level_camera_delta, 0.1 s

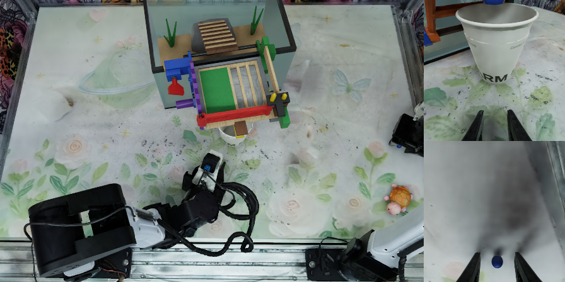R 476 831 289, 0 100 1, 86 1 -50, 39. L 0 806 233, 39 37 84, 91 0 -42, 28. Camera 844, -1 94 34, 100 2 0

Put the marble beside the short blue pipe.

R499501500500500500494 L500500500500500500499
